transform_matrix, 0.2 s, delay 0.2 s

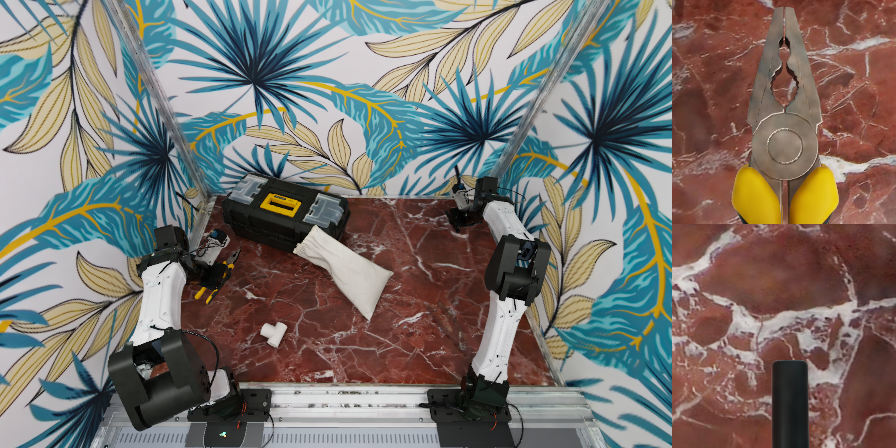R 560 -387 76, 49 12 -86, 21 -98 -1, 12. L 300 362 146, 46 -21 -86, -37 -93 3, 43. Camera -104 48 868, 63 -1 -78, 0 -100 2
right matrix: 0.845 0.211 0.491 0.560 0.176 -0.977 0.117 -0.387 0.505 -0.013 -0.863 0.076; gripper: 0.012
left matrix: 0.806 -0.374 0.459 0.300 -0.310 -0.927 -0.210 0.362 0.504 0.027 -0.863 0.146; gripper: 0.043

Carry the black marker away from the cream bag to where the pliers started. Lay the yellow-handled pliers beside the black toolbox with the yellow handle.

right matrix: 0.863 0.173 0.474 0.582 0.148 -0.985 0.090 -0.394 0.482 -0.007 -0.876 0.024; gripper: 0.000
left matrix: 0.844 0.001 0.536 0.378 -0.014 -1.000 0.024 0.454 0.536 -0.028 -0.844 0.098; gripper: 0.000
